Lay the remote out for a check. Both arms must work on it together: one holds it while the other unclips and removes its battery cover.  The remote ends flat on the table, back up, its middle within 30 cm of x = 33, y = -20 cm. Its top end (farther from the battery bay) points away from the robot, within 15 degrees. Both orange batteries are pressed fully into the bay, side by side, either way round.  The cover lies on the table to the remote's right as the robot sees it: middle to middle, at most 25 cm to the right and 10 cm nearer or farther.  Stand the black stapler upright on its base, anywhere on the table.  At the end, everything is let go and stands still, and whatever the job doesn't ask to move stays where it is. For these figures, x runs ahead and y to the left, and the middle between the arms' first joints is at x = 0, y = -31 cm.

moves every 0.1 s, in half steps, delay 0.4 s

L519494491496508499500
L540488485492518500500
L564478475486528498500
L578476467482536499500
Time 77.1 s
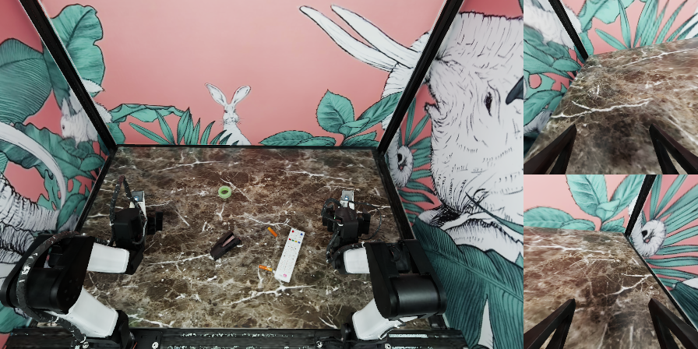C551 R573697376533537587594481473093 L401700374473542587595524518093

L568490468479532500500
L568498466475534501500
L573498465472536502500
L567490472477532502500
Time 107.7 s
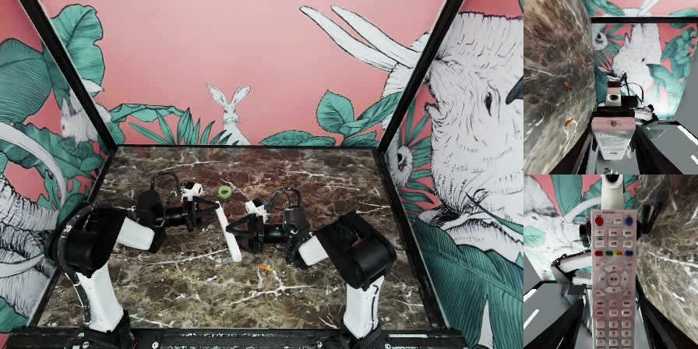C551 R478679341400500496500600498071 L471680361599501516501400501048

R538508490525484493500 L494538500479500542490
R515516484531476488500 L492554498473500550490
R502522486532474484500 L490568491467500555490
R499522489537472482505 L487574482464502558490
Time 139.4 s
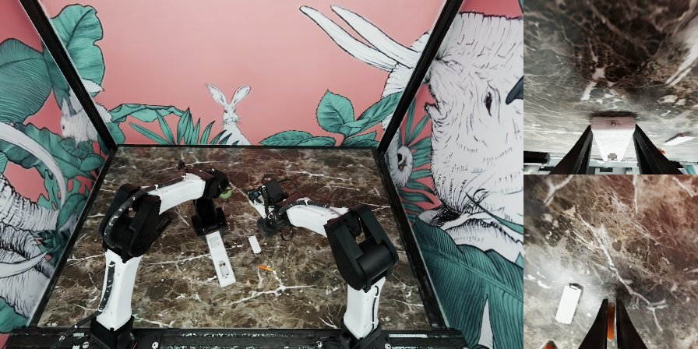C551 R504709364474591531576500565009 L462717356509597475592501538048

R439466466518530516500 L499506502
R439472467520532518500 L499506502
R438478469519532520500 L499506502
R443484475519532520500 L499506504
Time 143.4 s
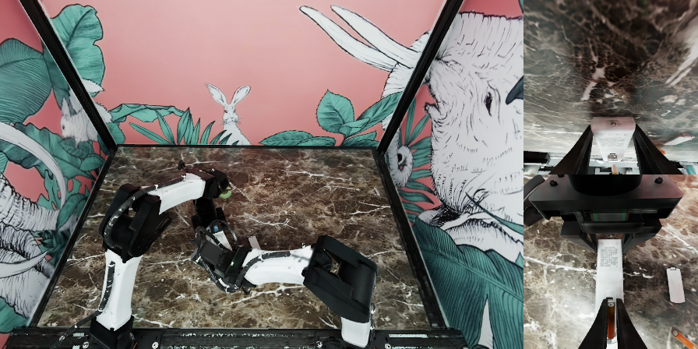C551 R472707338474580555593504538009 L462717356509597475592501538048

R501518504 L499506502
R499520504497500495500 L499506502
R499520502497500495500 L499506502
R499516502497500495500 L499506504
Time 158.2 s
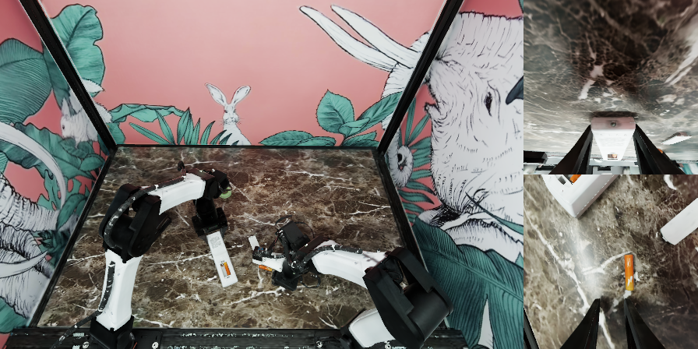C551 R513717324461592503532511594030 L463717356510596475592501540048

R469450556528500517500 L494506505506506502490
R473458550525500514500 L494506505506508502490
R478472539518502509500 L494506505506506502490
R489486524511502505500 L494506505506506502490
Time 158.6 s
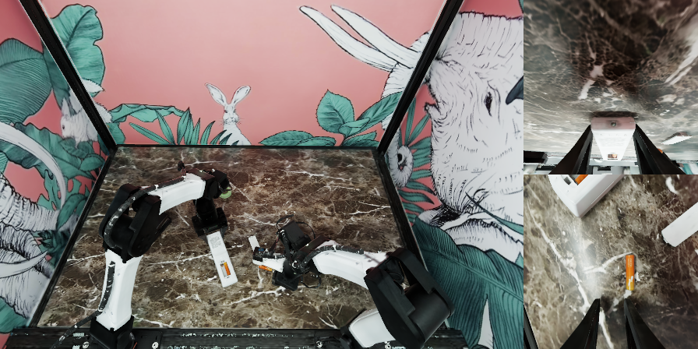C551 R513716325459591504530509595030 L463717356510596475592501540048

R496494513506502502500 L494506505506506502490
R500498506 L494506505506506502490
R501498504 L494506505506506502490
L494506505506506502490
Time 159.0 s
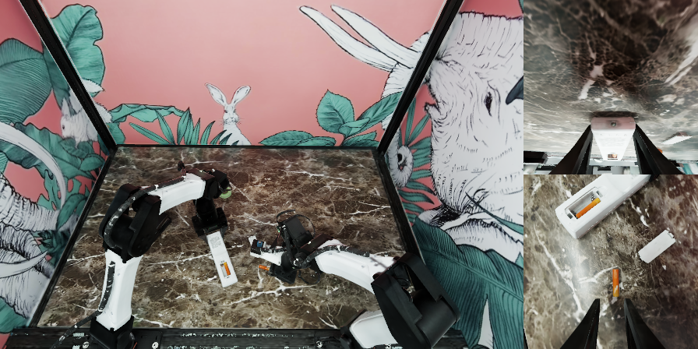C551 R509711330454588512529502596030 L463717356510596475592501540048

L494506505506506502490
L494506505506506502490
L494506505506506502490
L494506505506506502490
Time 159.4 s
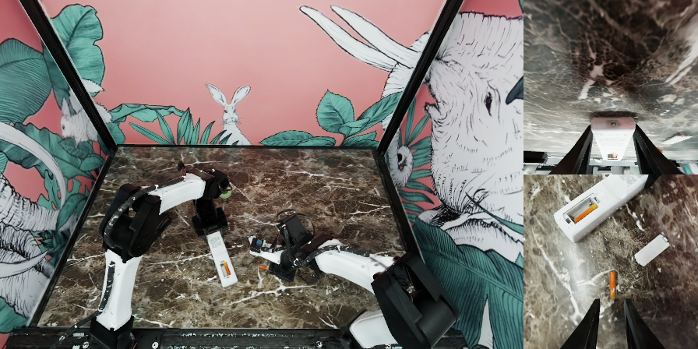C551 R509711331453587513530501595030 L463717356510596475592501540048

R501512498 L494506505506506502490
R500520500500498500500 L494506505506506502490
R500526500 L494506505506506502490
R504530495 L494506505506506502490
R507534492 L494506505506506502490
R508538488495498496500 L494506505506506502490
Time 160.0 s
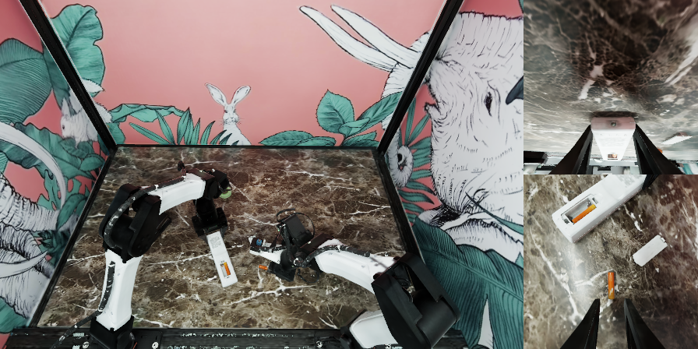C551 R509710332453587515530500595030 L463717356510596475592501540048

R508540488495496496500 L494506505506506502490
R510542488495496496500 L494506505506506502490
R508538488495496496500 L494506505505506504490
R508532488494496498500 L494506505506506502490
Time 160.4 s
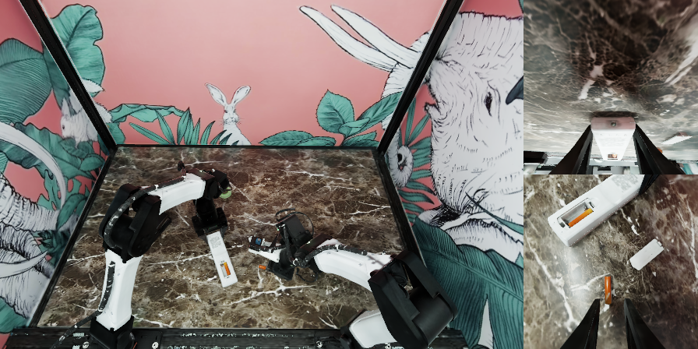C551 R508711333452586516530499595030 L463717356510596475592501540048

R506526485494496498500 L494506505506506502490
R509524484494498498500 L494506505506506502490
R508524481492498498500 L494506505506506502490
R508524479492498498500 L494506505506506502490
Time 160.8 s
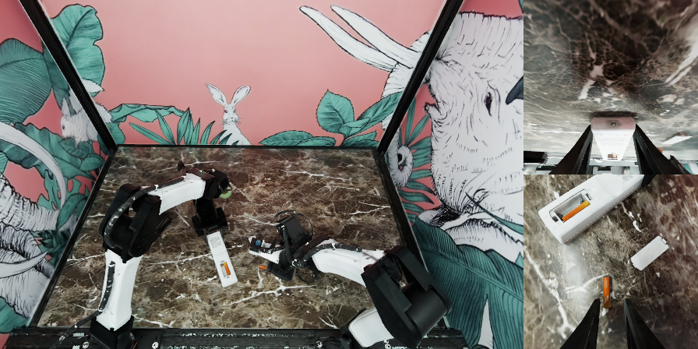C551 R508714334453587516529499596030 L463717356510596475592501540048

R508522481492498498500 L494506505506506502490
R507520483492498498500 L494506505506506502490
R503512488 L494506505506506502490
R500504494 L494506505506506502490
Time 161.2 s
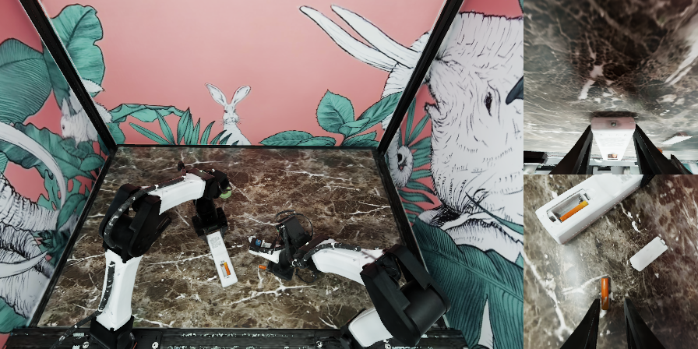C551 R508715334453587516529498596030 L463717356510596475592501540048

L494506505506506502490
L494506505506506502490
L494506505506506502490
L494506505506506502490
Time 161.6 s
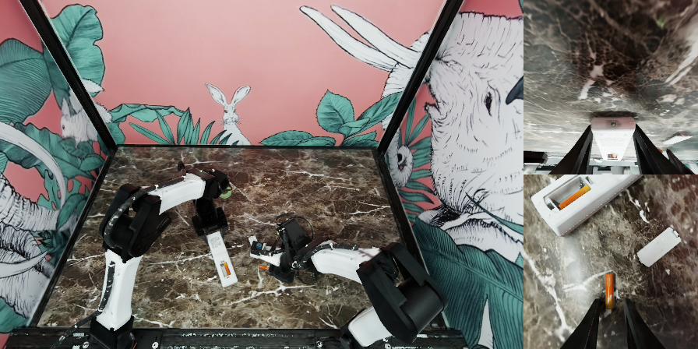C551 R509717332454588513529501596030 L463717356510596475592501540048

R500500500500500500494 L494506505506506502490
R500500500500500500494 L494506505506506502490
R500500500500500500488 L494506505506506502490
R500500500500500500488 L494506505506506502490
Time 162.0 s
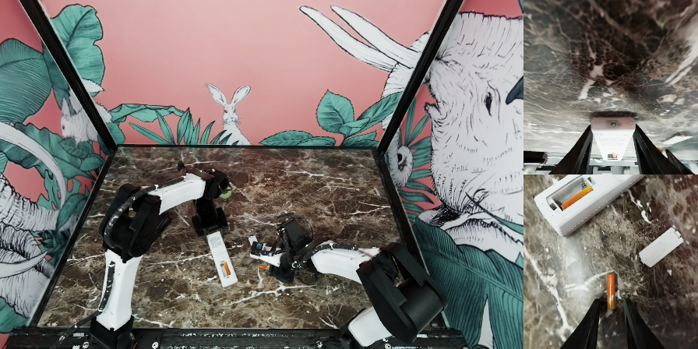C551 R509717332453587513529501596030 L463717356510596475592501540048

R500500500500500500489 L494506505506506502490
R500500500500500500492 L494506505506506502490
R500500500500500500493 L494506505506506502490
R500500500500500500494 L494506505506506502490
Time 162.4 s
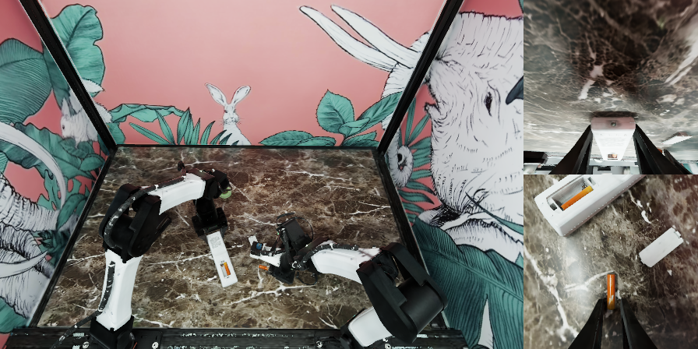C551 R509717332453587513529501596015 L463717356510596475592501540048

R500500500500500500495 L494506505506506502490
R500500500500500500495 L494506505506506502490
R500480500507498504504 L494506505506506502490
R500460500516498509500 L494506505506506502490
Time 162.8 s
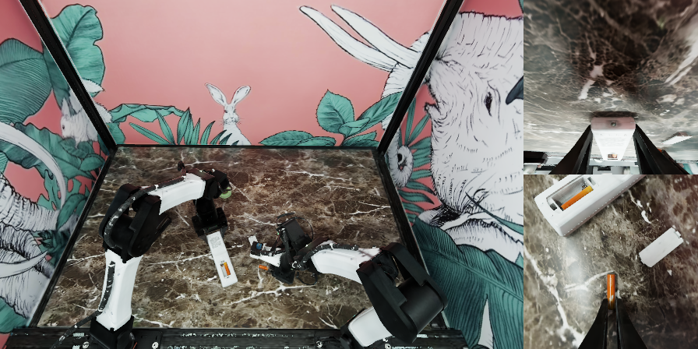C551 R509717332453587513529501596009 L463717356510596475592501540048

R492440500519504512500 L494506505506506502490
R481426501519512514500 L494506505506506502490
R465440498507526504500 L494506505506506502490
R455464489493538496500 L494506505506506502490
R450476492484550489500 L494506505506506502490
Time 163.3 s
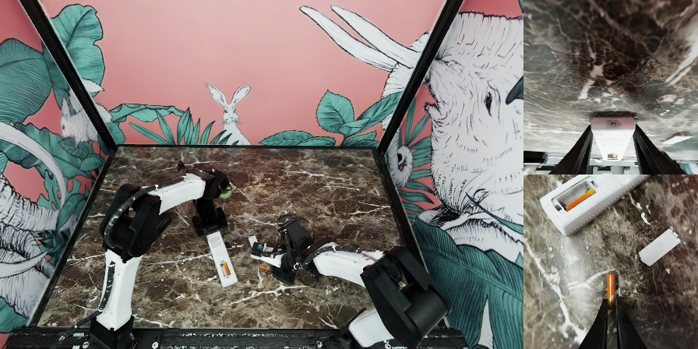C551 R509713331450585517528497596009 L463717356510596475592501540048

R449474502484558489500 L494506505506506502490
R453476505484564489500 L494506505506506502490
R455480504483566487500 L494506505506506502490
R458488502483566487500 L494506505506506502490
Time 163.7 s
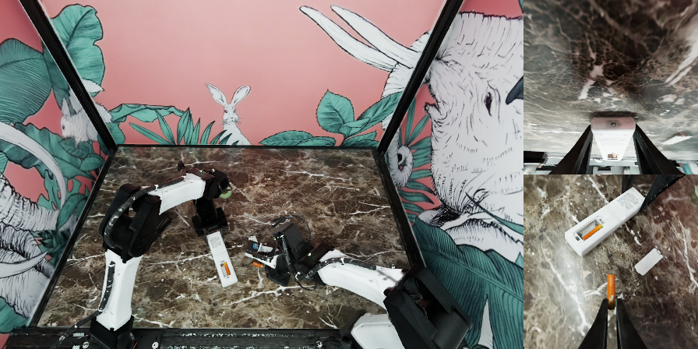C551 R502706328450584522536497593009 L463717356510596475592501540048

R458492500483564487500 L494506505506506502490
R461498499485564487500 L494506505506506502490
R459502496485564487500 L494506505506506502490
R463504498487560486500 L494506505506506502490
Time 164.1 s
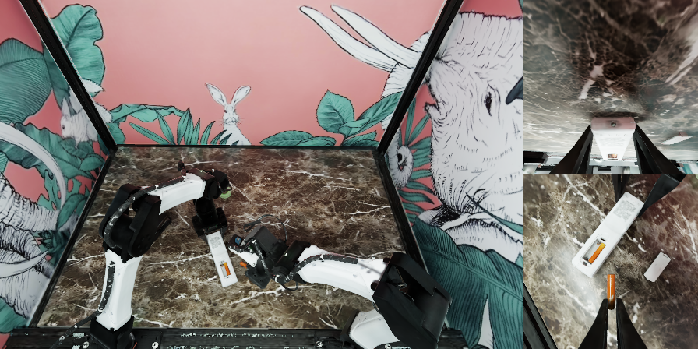C551 R492704327460589524558503582009 L463717356510596475592501540048

R470504497489554488500 L494506505506506502490
R478502498493546490500 L494506505506506502490
R492498500498534491500 L494506505506506502490
R494496500500528492500 L494506505506506502490
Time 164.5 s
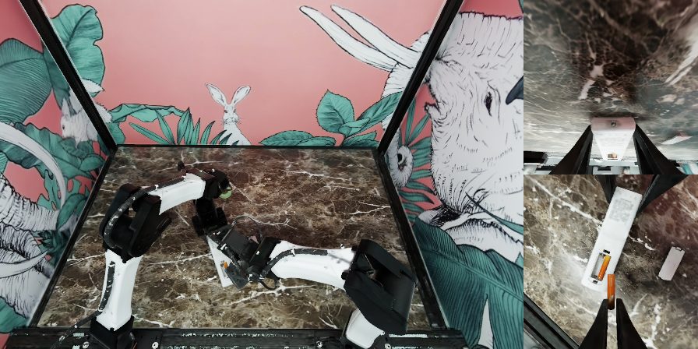C551 R483706326472593524577507564009 L463717356510596475592501540048

R493494502500524492500 L494506505506506502490
R487494502502522492500 L494506505506506502490
R485496502502520492500 L494506505506506502490
R488496499502520492500 L494506505506506502490
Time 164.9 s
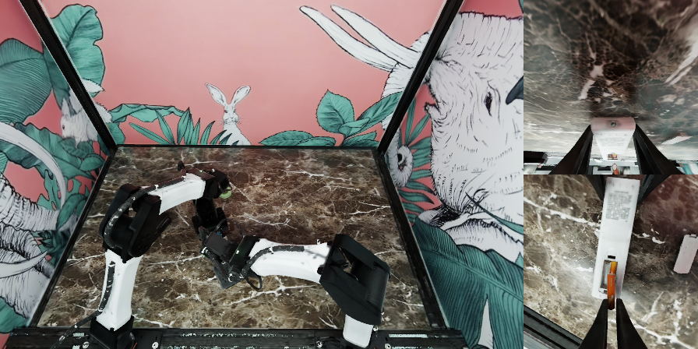C551 R480708325479595522587507549009 L463717356510596475592501540048

R489496501500520492500 L494506505506506502490
R493494502502516492500 L494506505506506502490
R497492503504512493500 L494506505506506502490
R502490501506508493500 L494506505506506502490
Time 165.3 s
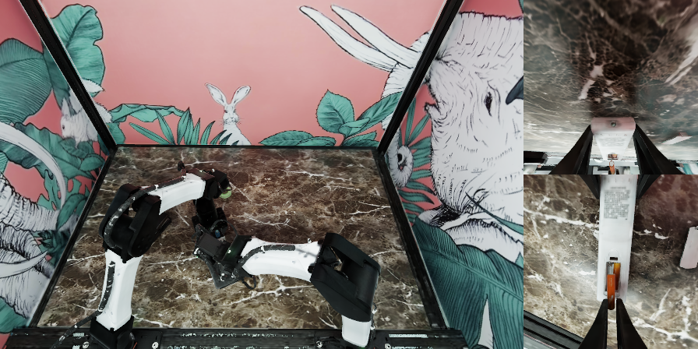C551 R477709324482596521591507542009 L463717356510596475592501540048

R504490501506506493500 L494506505506506502490
R501490502508504494500 L494506505506506502490
R501490504508502494500 L494506505506506502490
R501488504508502494500 L494506505506506502490
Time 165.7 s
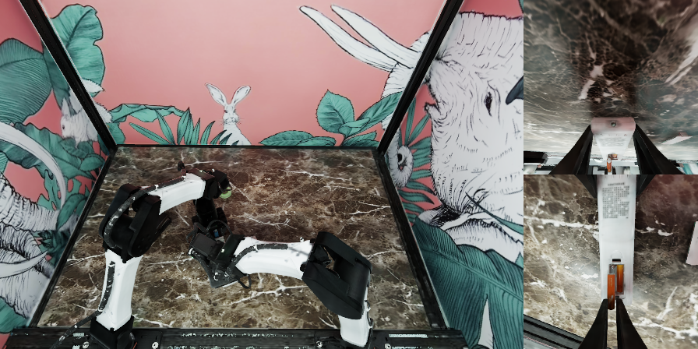C551 R476709324485597520593507536009 L463717356510596475592501540048

R501490504507502496500 L494506505506506502490
R503496505506502495500 L494506505506506502490
R505500504 L494506505506506502490
L494506505506506502490
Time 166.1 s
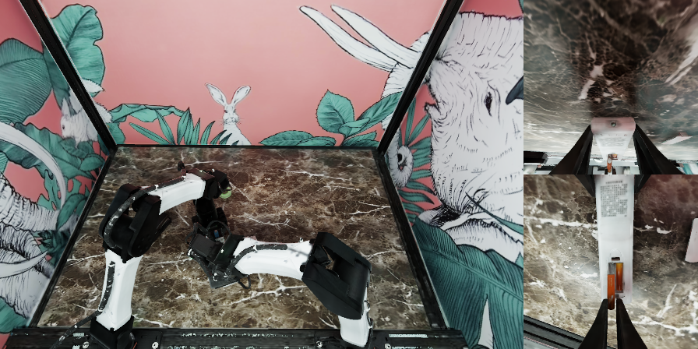C551 R475709324486597521593506536009 L463717356510596475592501540048

L494506505506506502490
L494506505506506502490
L494506505506506502490
L494506505506506502490
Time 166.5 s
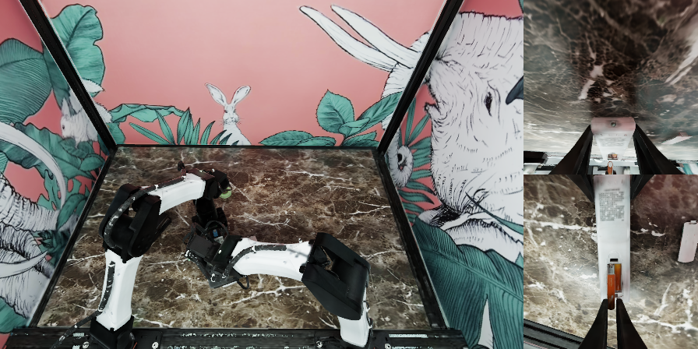C551 R476708324488596524594503535009 L463717356510596475592501540048

R498504501498500499500 L494506505506506502490
R496508505496500499500 L494506505506506502490
R498514506495500496500 L494506505506506502490
R501520504495500494500 L494506505506506502490
R503516503495500496500 L494506505506506502490
R504516501495500496500 L494506505506506502490
R503514503495500496500 L494506505506506502490
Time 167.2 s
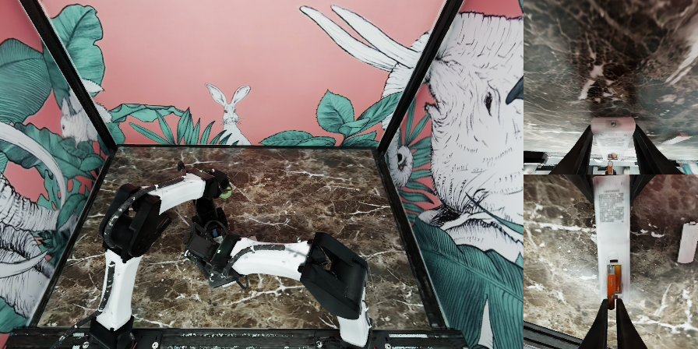C551 R475709325489597524594502535009 L463717356510596475592501540048

R503512503 L494506505506506502490
R503508503 L494506505506506502490
R504504501 L494506505506506502490
L494506505506506502490
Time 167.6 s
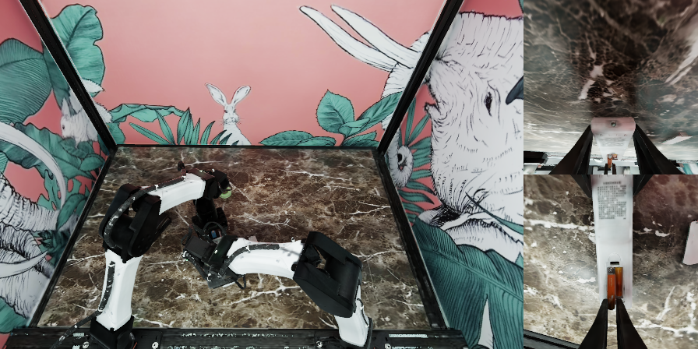C551 R475711325491597523594500535009 L463717356510596475592501540048

R504502501 L494506505505506504490
R504502501 L494506505506506502490
L494506505506506502490
L494506505506506502490
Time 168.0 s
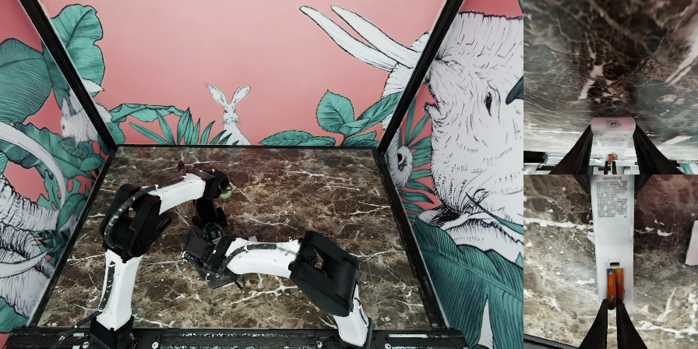C551 R475712325492597522594500535009 L463717356510596475592501540048

L494506505506506502490
L494506505506506502490
L494506505506506502490
L494506505506506502490
L494506505506506502490
L494506505506506502490
R500502500 L494506505506506502490
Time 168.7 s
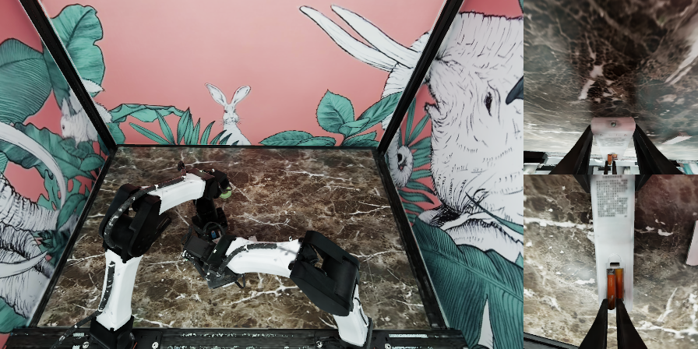C551 R475712325492597521594500535009 L463717356510596475592501540048

R500504500 L494506505506506502490
L494506505506506502490
L494506505506506502490
R500504500500500500514 L494506505506506502490
R500504500500502500506 L494506505506506502490
L494506505506506502490
R501502502 L494506505506506502490
R501502502 L494506505506506502490
L494506505506506502490
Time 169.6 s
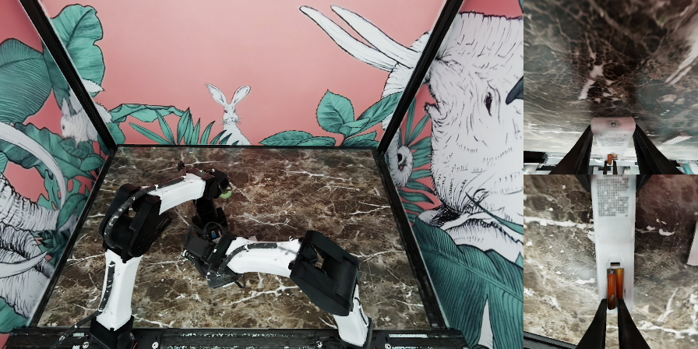C551 R475712325491598520593501535019 L463717356510596475592501540048

L494506505506506502490
R501492502502500501500 L494506505506506502490
R501482502503500503500 L494506505506506502490
R502476501514500510500 L494506505506506502490
R501470496525498516500 L494506505506506502490
R502468494538498519500 L494506505506506502490
R493468494548496522500 L494506505506506502490
R484468499539496522500 L494506505506506502490
